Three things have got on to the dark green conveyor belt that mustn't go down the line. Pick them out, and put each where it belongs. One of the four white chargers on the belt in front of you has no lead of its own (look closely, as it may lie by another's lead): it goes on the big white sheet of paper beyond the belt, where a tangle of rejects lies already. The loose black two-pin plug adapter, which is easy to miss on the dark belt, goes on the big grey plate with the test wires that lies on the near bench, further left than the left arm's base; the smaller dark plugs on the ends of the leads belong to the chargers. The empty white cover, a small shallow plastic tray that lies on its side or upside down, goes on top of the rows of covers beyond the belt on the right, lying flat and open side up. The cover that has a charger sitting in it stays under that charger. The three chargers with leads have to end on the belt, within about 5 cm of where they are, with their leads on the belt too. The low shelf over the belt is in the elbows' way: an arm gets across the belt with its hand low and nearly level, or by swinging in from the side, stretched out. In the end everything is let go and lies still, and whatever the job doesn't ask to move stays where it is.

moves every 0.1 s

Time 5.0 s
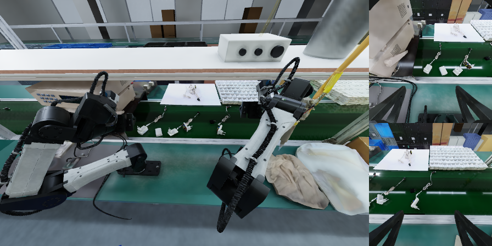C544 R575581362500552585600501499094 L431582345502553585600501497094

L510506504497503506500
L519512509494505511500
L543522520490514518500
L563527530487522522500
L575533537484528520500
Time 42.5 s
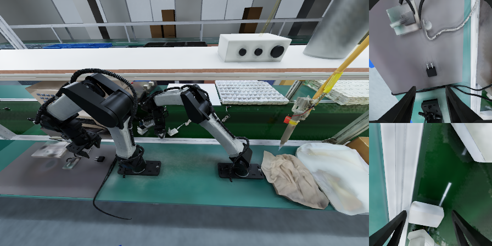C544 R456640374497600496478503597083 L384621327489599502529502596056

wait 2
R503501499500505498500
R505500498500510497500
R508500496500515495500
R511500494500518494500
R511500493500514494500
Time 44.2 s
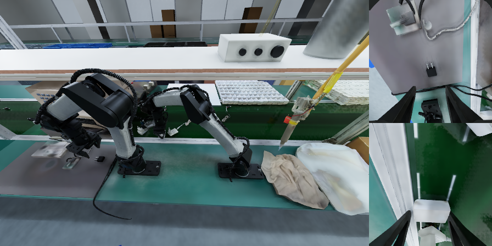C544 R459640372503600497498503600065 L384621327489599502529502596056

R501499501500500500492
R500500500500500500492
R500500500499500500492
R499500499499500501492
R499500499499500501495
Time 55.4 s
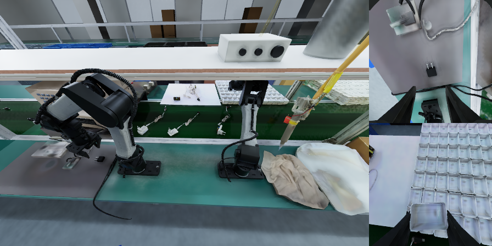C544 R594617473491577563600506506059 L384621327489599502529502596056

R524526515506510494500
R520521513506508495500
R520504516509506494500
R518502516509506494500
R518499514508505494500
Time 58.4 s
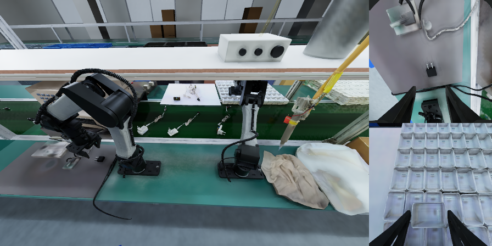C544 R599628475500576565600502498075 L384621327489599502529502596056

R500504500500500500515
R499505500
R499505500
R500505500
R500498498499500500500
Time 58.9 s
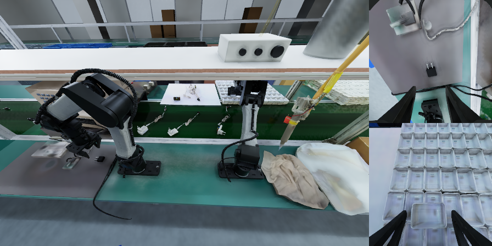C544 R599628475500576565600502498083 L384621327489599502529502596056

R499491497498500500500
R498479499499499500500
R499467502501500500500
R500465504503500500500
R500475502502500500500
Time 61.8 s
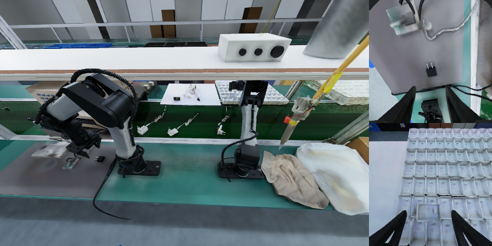C544 R600618476500574567600502497083 L384621327489599502529502596056

done
